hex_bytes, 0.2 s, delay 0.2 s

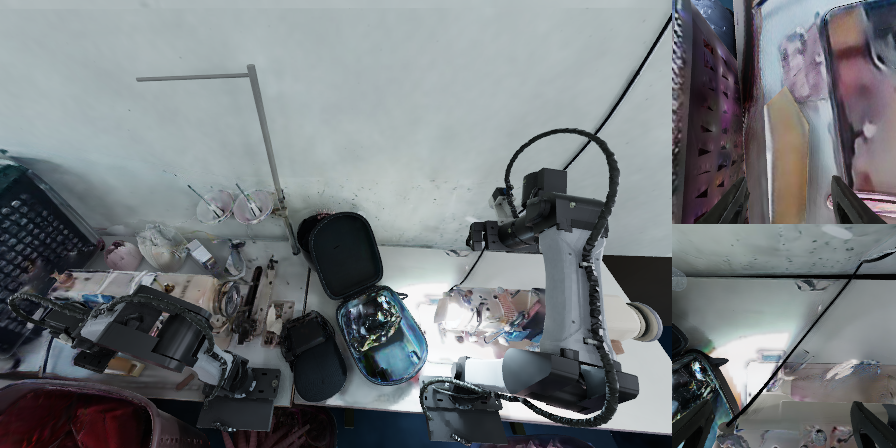R 370 523 385, 1 90 43, 100 1 -6, 93. L -611 741 190, -53 84 -8, 14 18 97, 59. Camera 830, -1 76 65, 100 1 0

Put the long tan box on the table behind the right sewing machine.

8008008008008008000007B381D8D77F97FB7F05BC
